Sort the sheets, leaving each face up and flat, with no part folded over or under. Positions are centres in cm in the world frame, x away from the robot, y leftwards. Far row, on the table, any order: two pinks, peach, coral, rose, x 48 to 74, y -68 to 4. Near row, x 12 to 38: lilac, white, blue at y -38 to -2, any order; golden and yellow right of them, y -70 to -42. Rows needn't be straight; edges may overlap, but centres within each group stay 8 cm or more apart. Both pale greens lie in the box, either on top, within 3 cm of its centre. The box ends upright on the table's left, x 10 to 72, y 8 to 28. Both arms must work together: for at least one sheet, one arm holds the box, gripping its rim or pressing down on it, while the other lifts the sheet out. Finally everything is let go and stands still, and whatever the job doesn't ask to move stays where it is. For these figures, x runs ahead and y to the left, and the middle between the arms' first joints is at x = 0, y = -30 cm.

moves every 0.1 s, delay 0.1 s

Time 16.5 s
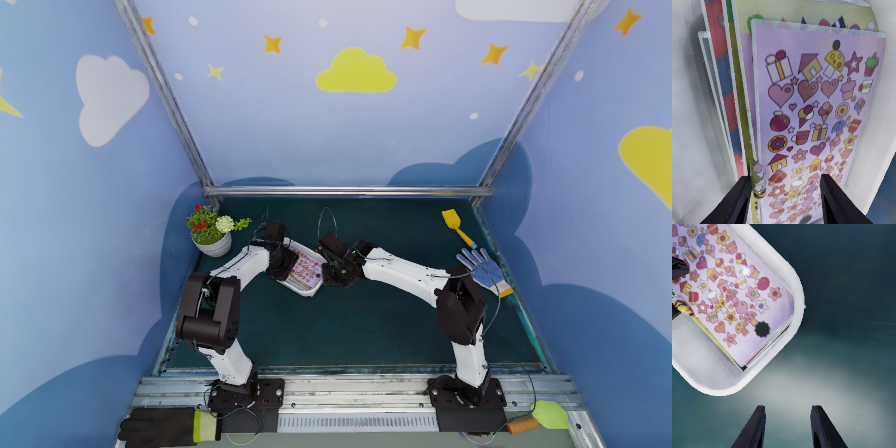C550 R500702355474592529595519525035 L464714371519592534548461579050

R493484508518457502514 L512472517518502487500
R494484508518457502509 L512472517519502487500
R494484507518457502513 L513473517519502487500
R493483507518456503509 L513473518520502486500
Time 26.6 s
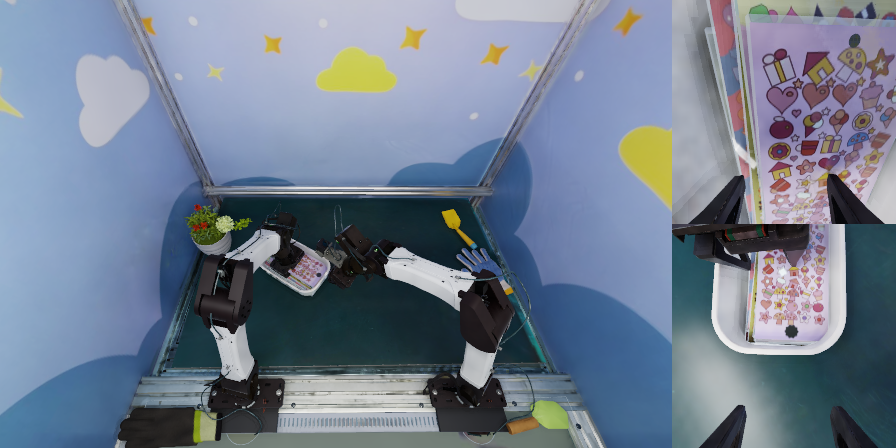C550 R502696356455585527552501585060 L465717372509599514553484583060

L506500508
L505500506
L506499508
L506498508
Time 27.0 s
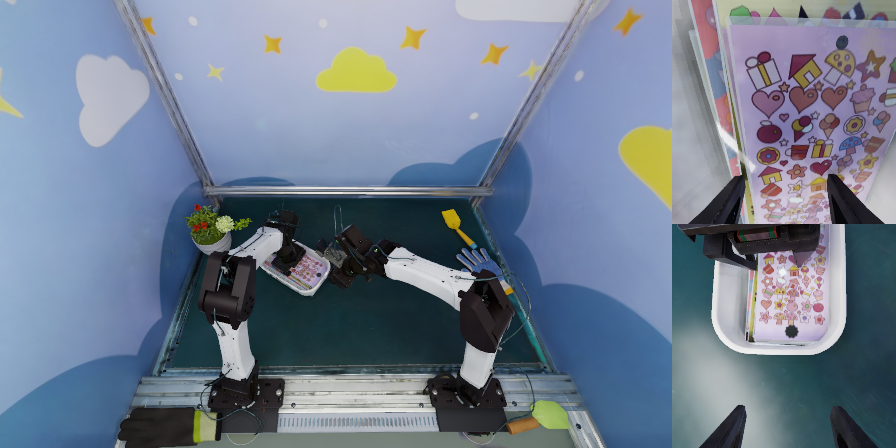C550 R502696356455585527552501585060 L466718373507599512554486583060

L507498509502499498500
L507497508503499498500
L507497508503499497500
L507495508503499497500
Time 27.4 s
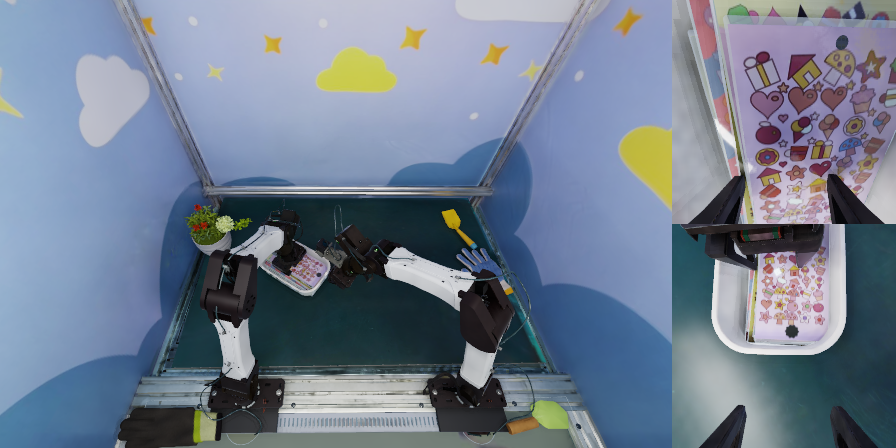C550 R502696356455585527552501585060 L466718373507599511554487583060

L507493509503499497500
L507490509505499496500
L507489508507499495500
L507486508510499493500
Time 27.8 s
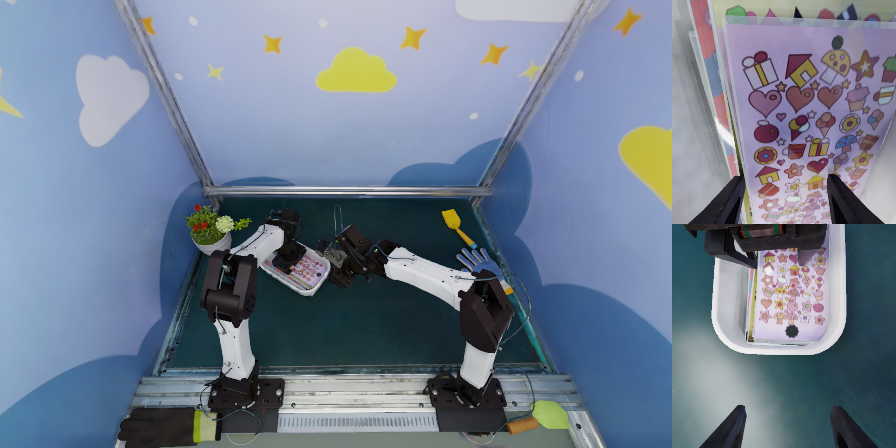C550 R502696356455585527552501585060 L466717373507599511554487583060

L507483508513499491500
L506482508513499491500
L507483509510500492500
L507487508507500493500
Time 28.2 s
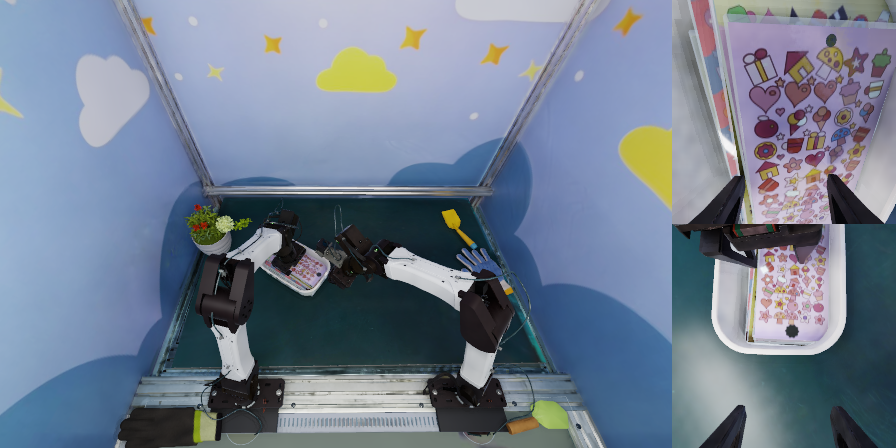C550 R502696356455585527552501585060 L467715374509598518554480582060

L506491506505500494500
L506491506505500495500
L506491506505500495500
L506492506505500495500
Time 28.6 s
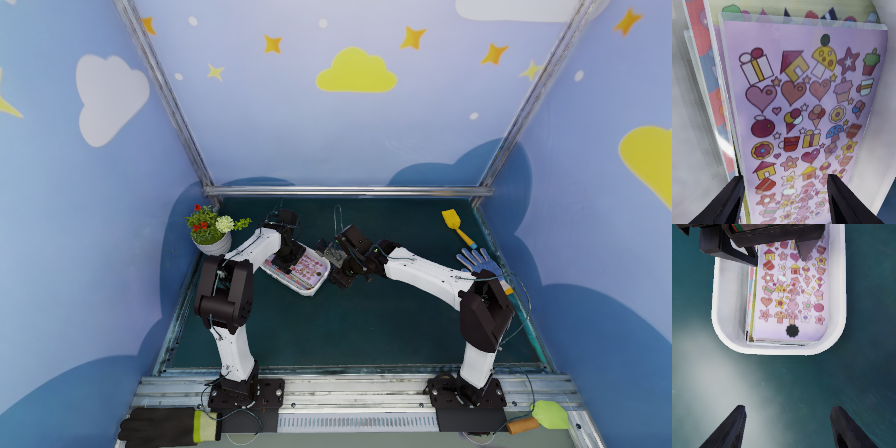C550 R502696356455585527552501585060 L467715374510598518553479582060

L505493505504500496500
L504496504503500497500
L502499502
hold
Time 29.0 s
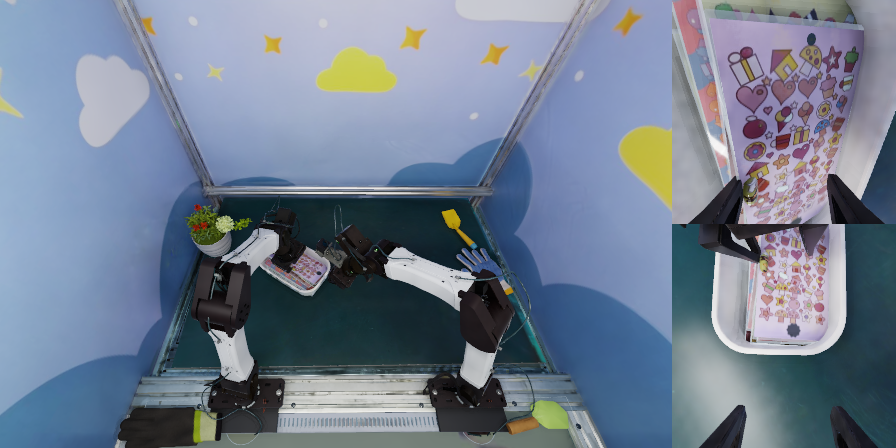C550 R502696356455585527552501585060 L468713375514597522552474581060

hold
hold
hold
hold
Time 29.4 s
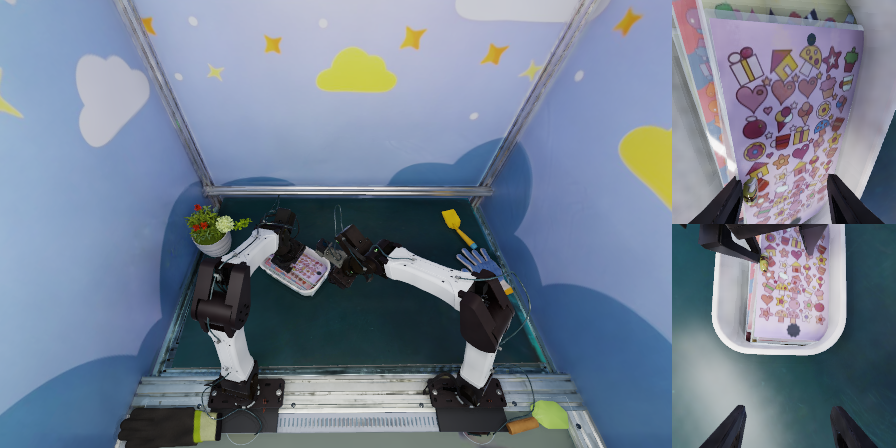C550 R502696356455585527552501585060 L468713375514596522552474581060

hold
L501496502502500499500
L502491504503500498500
L503487506505500497500
L504484506506500497500
L504482506506500496500
L504482506506500496500
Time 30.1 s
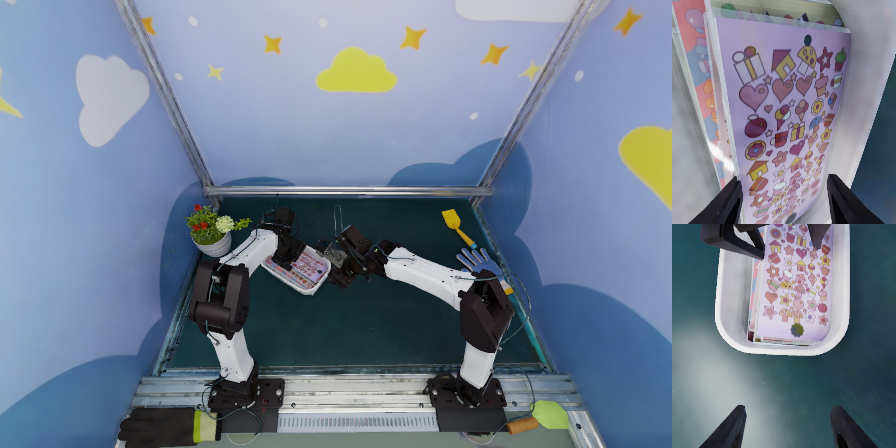C550 R502696356455585527552501585060 L469710377517595527551468580060

L503485506505500497500
L503487505505500497500
L500491501
L498495498
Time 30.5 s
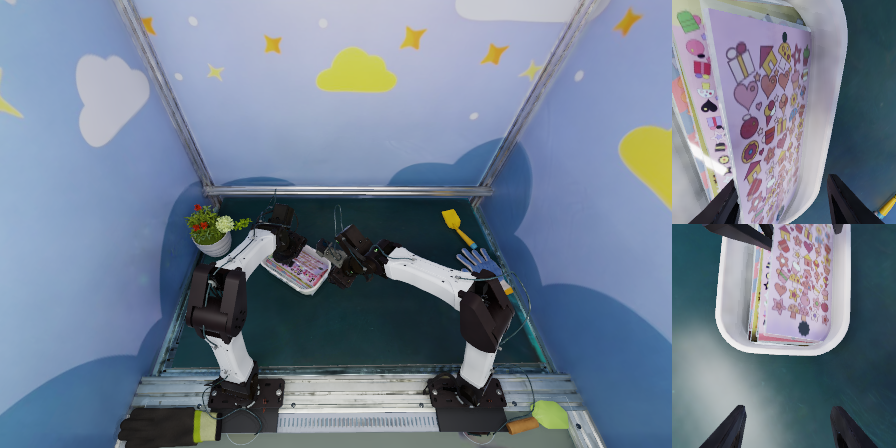C550 R502696356455585527552501585060 L471705380522592533550460577060

L497498496
L496501495497499502500
L496502494497499502500
L496502494497499502500
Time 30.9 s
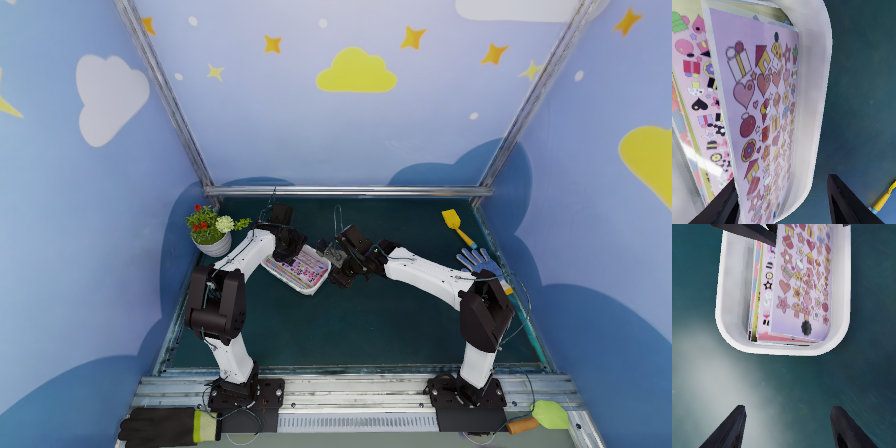C550 R502696356455585527552501585060 L472704381523591535550458576060

L496502494497500502500
L496502494497500502500
L497501496
L498500498
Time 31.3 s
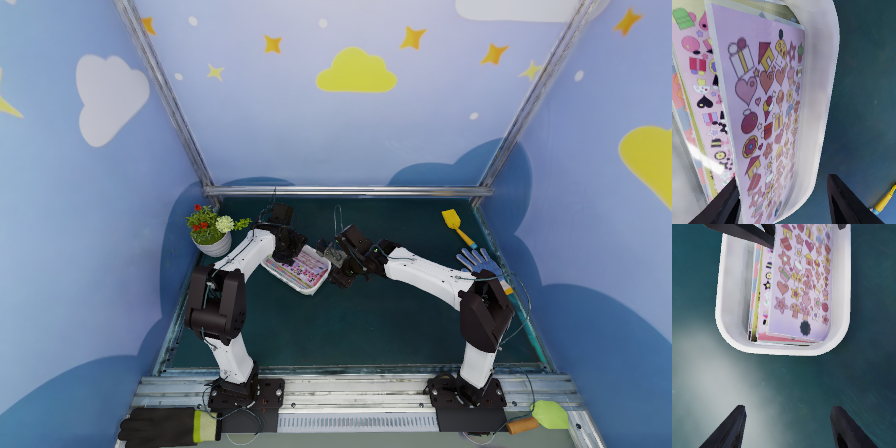C550 R502696356455585527552501585060 L471704379523591533549460577060

hold
L499498502
L499498503
L499498503
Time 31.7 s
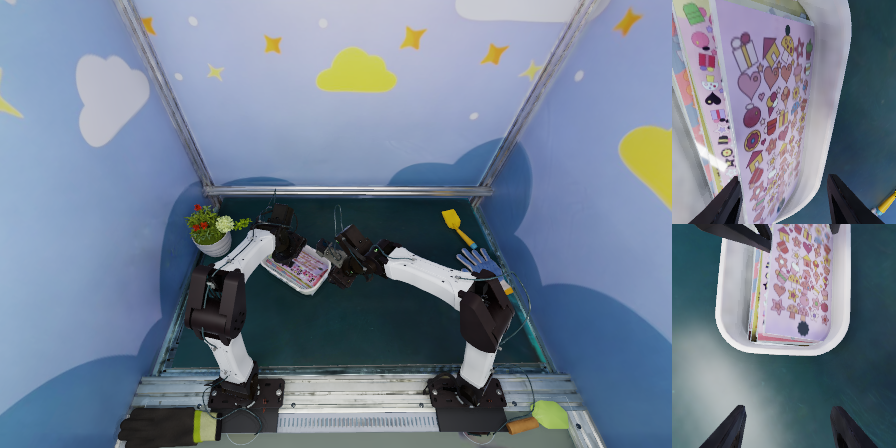C550 R502696356455585527552501585060 L471705378522592532550461578060

L499498503
L499498503
L499499502
hold
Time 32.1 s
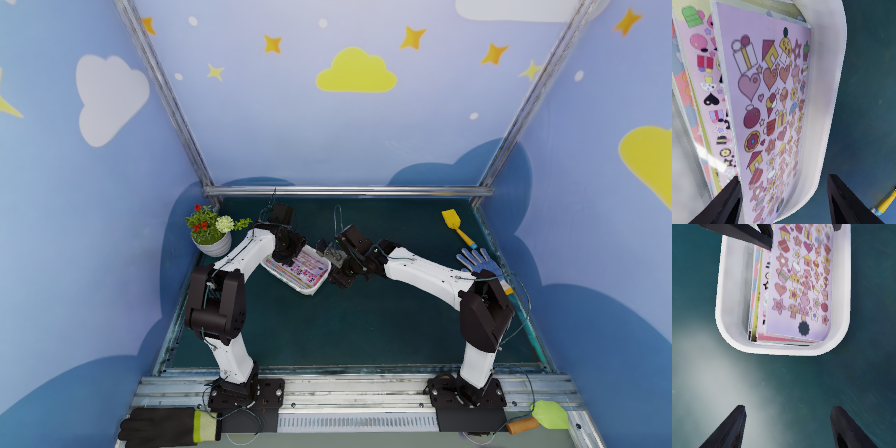C550 R502696356455585527552501585060 L471704379522592533550461577060

hold
hold
L500500500505500498495
L500499499509500495495
L500499498512500492492
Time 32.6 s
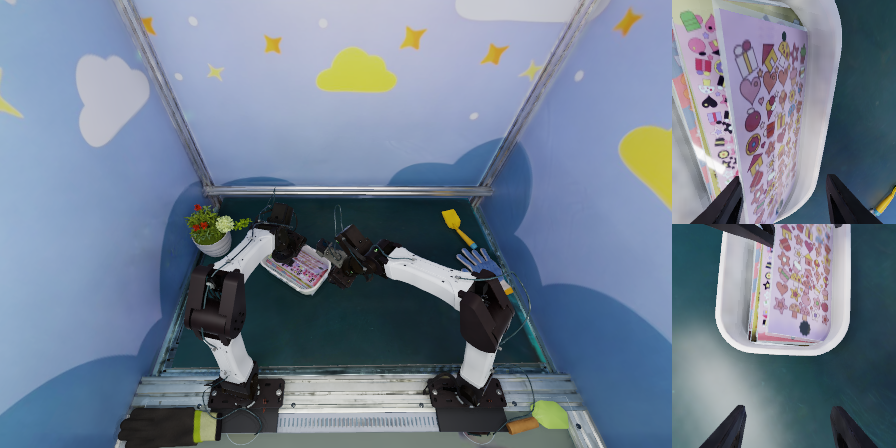C550 R502696356455585527552501585060 L470704379522591535549458577056

L501498500514501490494
L504498503516501489490
L506498504517502489492
L508498505517502488488
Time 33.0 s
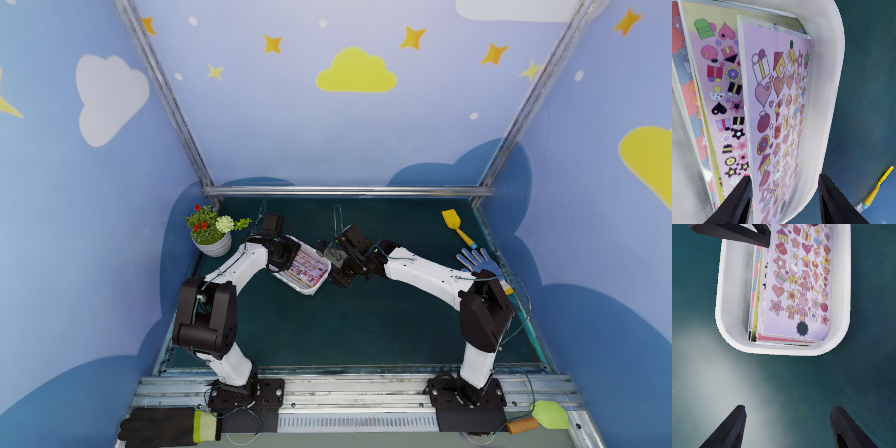C550 R502696356455585527552501585060 L468705377527585545545448572046

L508496507518502488491
L508496507518502487488
L507496506518502487490
L507496506517502488488
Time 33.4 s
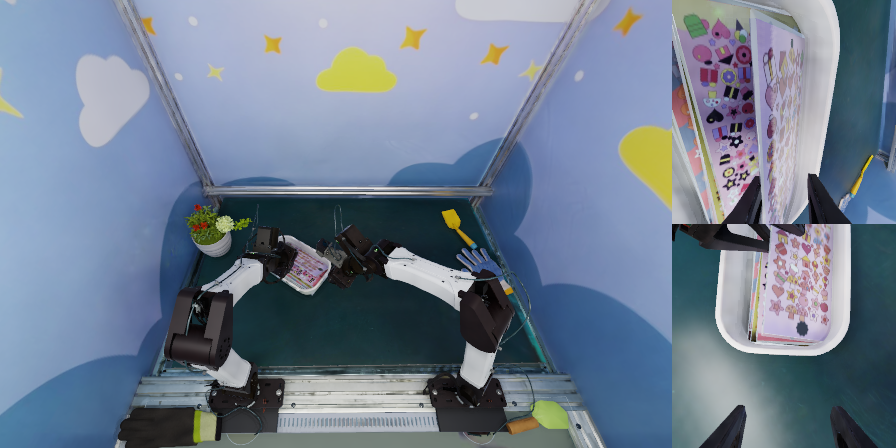C550 R502696356455585527552501585060 L468708377534575557540434563028

L508495505516502489488
L507496504512502491488
L506497502509502493490
L505496502506502494492
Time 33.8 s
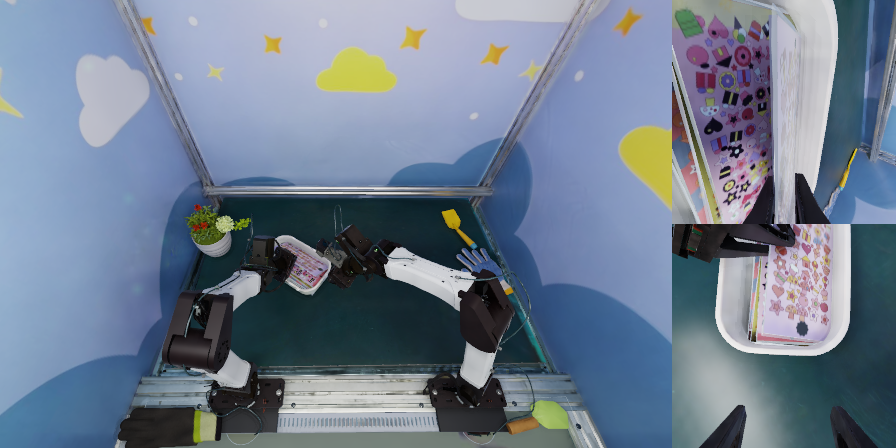C550 R502696356455585527552501585060 L468709377538567563537426557012

L506496501504502495494
L506497499503501496495
L505499497501501497500
L503491496501501497500
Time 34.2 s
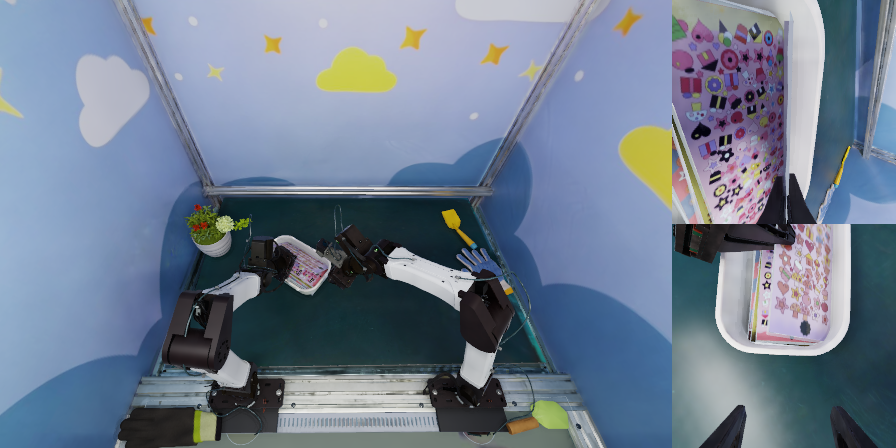C550 R502696356455585527552501585060 L468708378540564565536423554003

L502482495501501497500
L502469494501501497504
L502460494500501497500
L505458506501500496500
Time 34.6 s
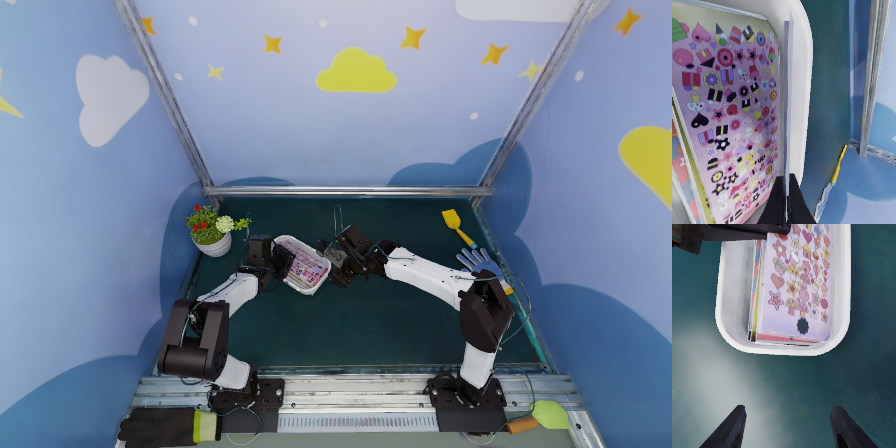C550 R502696356455585527552501585060 L468701377539563567535422552003

L507462515501498495500
L509484536500493495500
L511502554499489496500
L513516568499486496500
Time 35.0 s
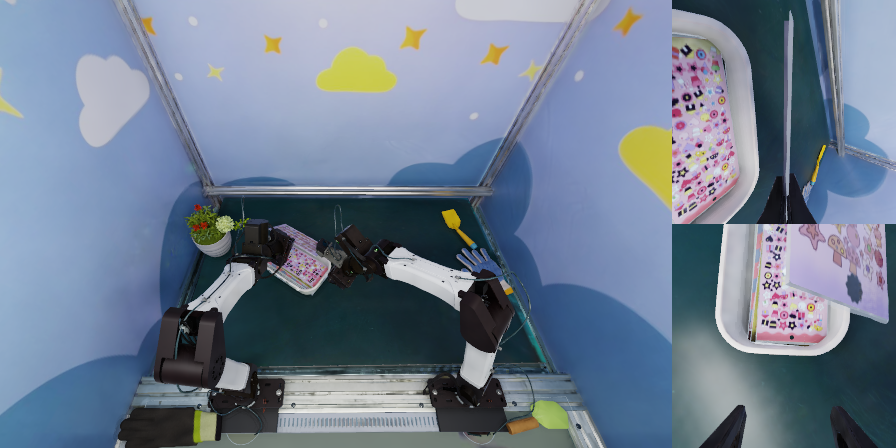C550 R502696356455585527552501585060 L468689385538559571531419550003

L513516574501484496500
L511506578505482496500
L510499581508482496500
L510502577508482496500
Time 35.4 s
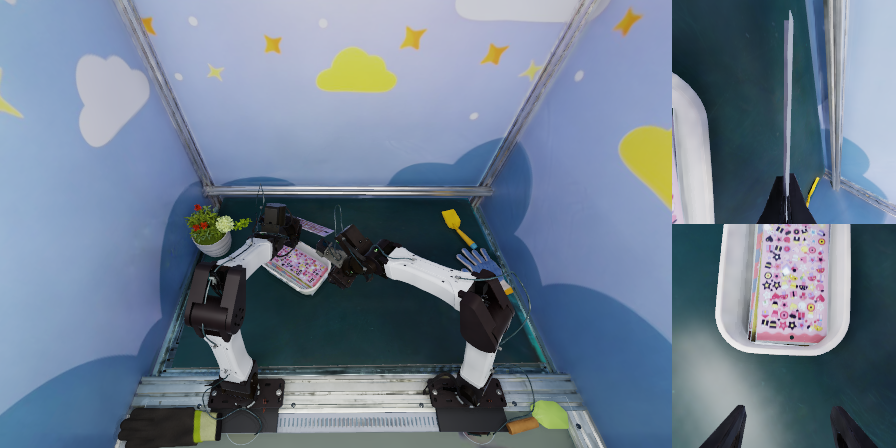C550 R502696356455585527552501585060 L472696407529561574523420556003

L510509571506483496500
L509525556504487497500
L508536543502491497500
L507547530501495498500
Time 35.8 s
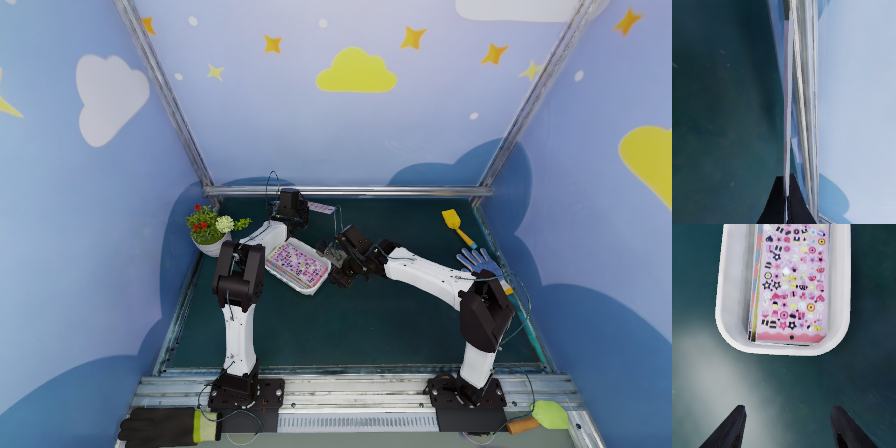C550 R502696356455585527552501585060 L474698429518555581514417554003

L507551526501497498500
L508534518502498498500
L507516512503499497500
L507500508504500497500
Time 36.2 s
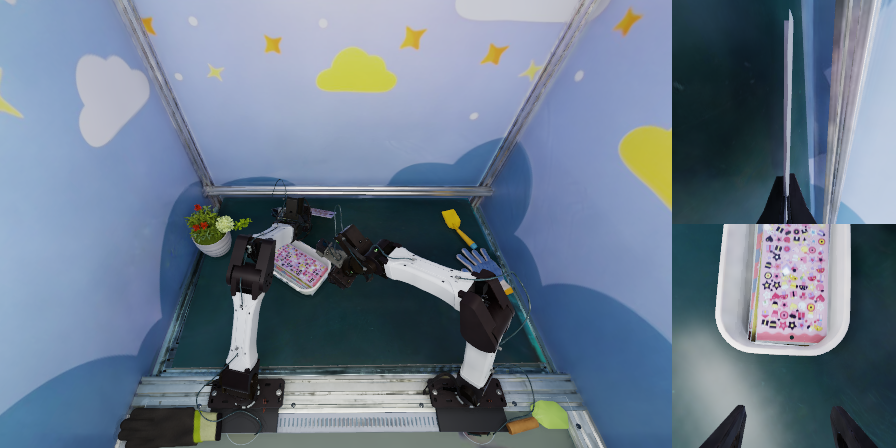C550 R502696356455585527552501585060 L474714435515559580513419557003

L507494508505500497500
L507497507504500498500
L507500505503500498500
L506502504502500498500
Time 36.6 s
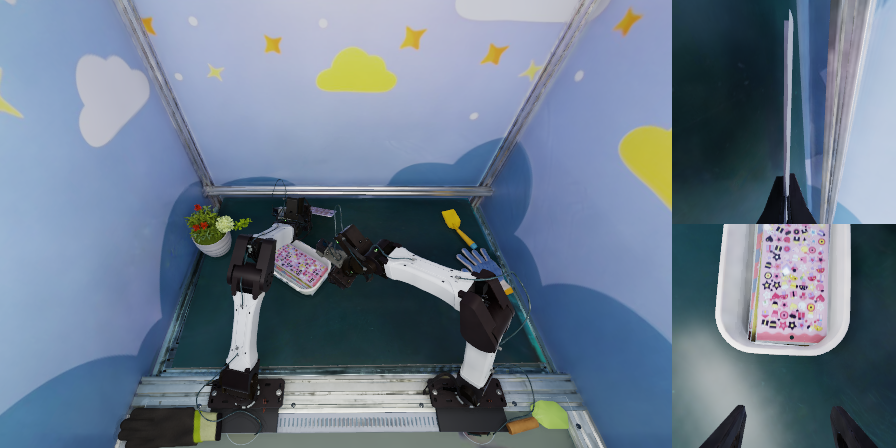C550 R502696356455585527552501585060 L475712436515556581512417555003

L505505502
L503507500
L501506499
L500502499
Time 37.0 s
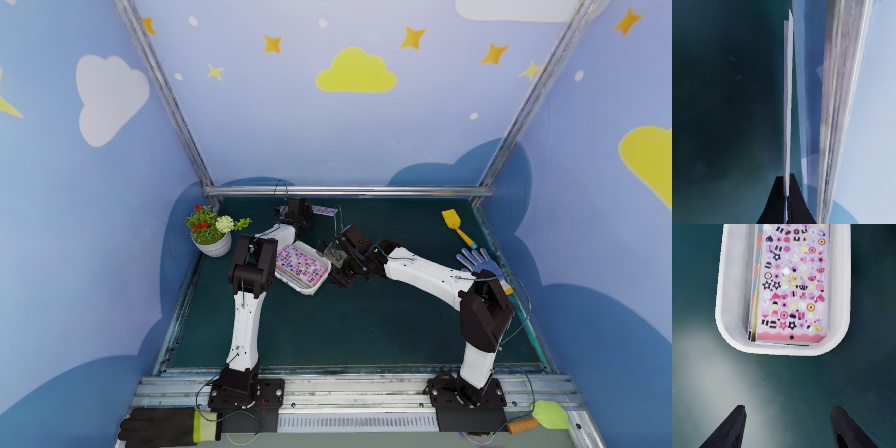C550 R502696356455585527552501585060 L476712437516554582510416553003

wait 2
L500507499
L500514498
L500518498
L499522497
